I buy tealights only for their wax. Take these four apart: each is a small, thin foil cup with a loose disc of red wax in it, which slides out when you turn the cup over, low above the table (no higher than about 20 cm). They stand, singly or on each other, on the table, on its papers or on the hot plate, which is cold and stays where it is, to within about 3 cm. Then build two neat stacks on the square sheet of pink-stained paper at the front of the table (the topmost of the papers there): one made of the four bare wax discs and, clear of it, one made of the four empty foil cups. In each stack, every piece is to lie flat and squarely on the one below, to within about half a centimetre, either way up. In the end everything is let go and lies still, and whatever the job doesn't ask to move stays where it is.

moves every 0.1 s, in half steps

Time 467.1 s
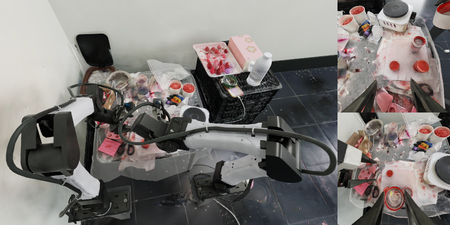C557 R485659338472567568596517522036 L464675350569571514520500402063

R558532499573442485500 L565522533494508500500
R544568501552458480500 L545538508493504501500
R527586503527474473500 L524538500494500503500
R521586500513486472500 L516532497
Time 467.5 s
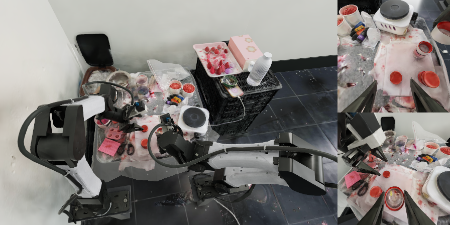C557 R491670337457550575589507546036 L471680352570571510517497402063

R508556500507494481500 L509522498
R507534502506498489500 L506512497
R504510504506500495500 L504508499
R504500504506500497500 L504508502
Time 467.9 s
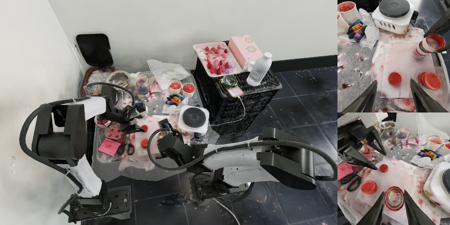C557 R492677337459553574588501548036 L471681352570571510518496402063

R503494506507502499500 L504508502
R503494506506502500500 L504508502
R503494506506502500500 L503506500
R504492504506502500500 L501506499
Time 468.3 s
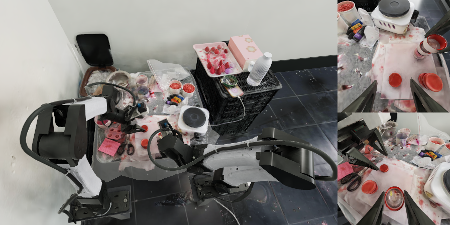C557 R491677337458553574587501549036 L472681352569572510517497402063

R504494504
R504494504
R504494504
R503496503
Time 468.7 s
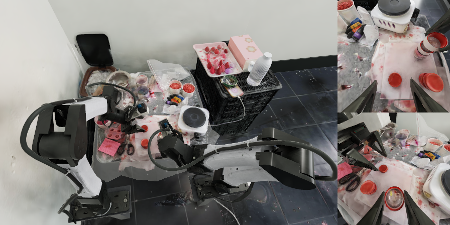C557 R492677337459552575588500548036 L471682352568572510517497402063

R501496501
R499496501
hold
hold
R496504493500498500500 L500506497
